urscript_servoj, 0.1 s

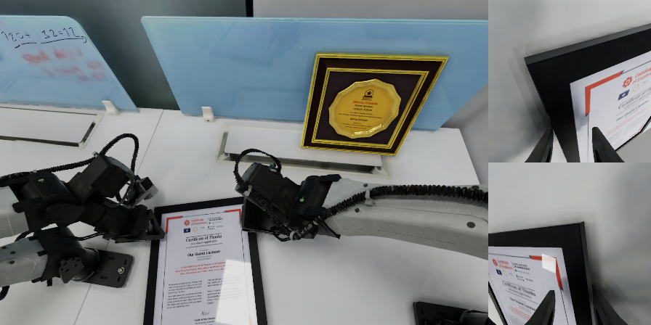R joints 69 115 72 -19 -7 66, 148 39 22, 5 47 -88, 9 -88 -46, 38. L joints -32 54 19 -43 25 -40, 84 263 22, -7 -46 -89, 11 -89 45, 38. Camera 1 -9 568, 48 14 -87, 15 -99 -7
servoj([1.2064, 2.0151, 1.2568, -0.3387, -0.1150, 1.1539]) # right
rq_move(153) # right
servoj([-0.5597, 0.9341, 0.3263, -0.7585, 0.4396, -0.7027]) # left
rq_move(152) # left

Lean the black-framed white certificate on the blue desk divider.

servoj([1.2166, 1.9889, 1.2811, -0.3089, -0.1361, 1.1524]) # right
rq_move(156) # right
servoj([-0.5938, 0.8922, 0.3888, -0.7289, 0.4597, -0.7294]) # left
rq_move(156) # left
